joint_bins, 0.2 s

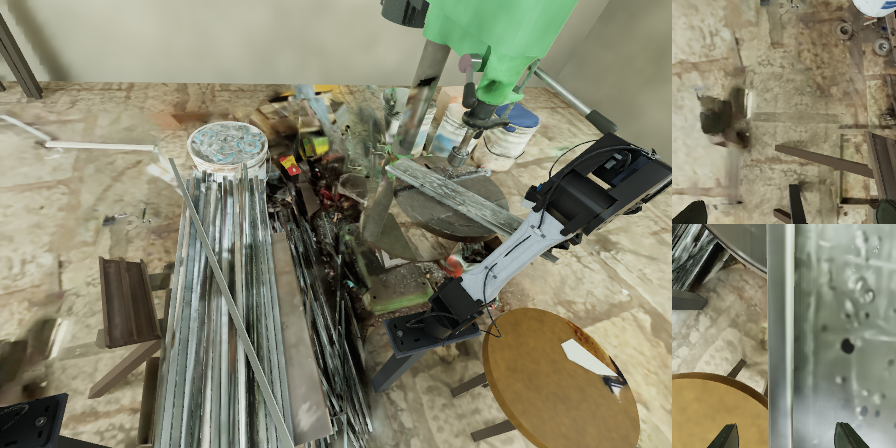R joints -77 110 92 -80 -16 -116, 117 -710 46, 24 20 -95, 61 -79 -1, 50. L joints 14 78 98 -84 6 11, 277 449 233, 45 0 -89, 1 -100 1, 92. Camera -181 -31 569, 60 -28 -75, -27 -95 14

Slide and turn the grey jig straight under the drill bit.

128 128 123 134 128 128 137 128 128 128 128 128 128 255
